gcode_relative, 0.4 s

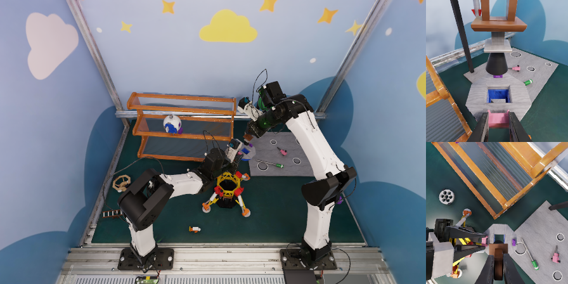R 401 -85 306, 37 37 -85, 72 -69 1, 9. L 370 -56 185, 67 -70 -25, -72 -70 1, 24. Camera -138 74 882, 64 -2 -77, 0 -100 2

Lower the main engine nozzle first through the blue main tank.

T1 G91 G1 X-8.6 Y-3.7 Z-25.5 A-1.4 B2.4 C-0.2 S0.0
T2 G91 G1 X-0.1 Y0.1 Z-0.3 A0.0 B0.0 C0.0 S9.8
